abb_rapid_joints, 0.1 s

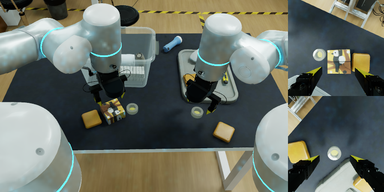R joints -108 66 -23 115 -87 33 0, 631 -195 51, 0 0 -100, 71 70 0, 81. L joints 90 66 12 114 98 10 15, 648 153 80, 1 0 -100, -44 90 0, 81. Camera 53 44 795, 65 -2 -76, -2 -100 1
T_ROB_R: MoveAbsJ [-108.0,65.9,-23.1,115.1,-86.9,33.2,0.3], vmax, fine, tool0;
T_ROB_R: g_MoveTo 81.3;
T_ROB_L: MoveAbsJ [90.0,66.3,12.1,113.8,98.1,9.9,15.4], vmax, fine, tool0;
T_ROB_L: g_MoveTo 81.4;

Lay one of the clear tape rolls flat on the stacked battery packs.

T_ROB_R: g_MoveTo 82.2;
T_ROB_L: MoveAbsJ [88.7,66.3,13.5,114.7,99.3,9.7,12.3], vmax, fine, tool0;
T_ROB_L: g_MoveTo 82.2;
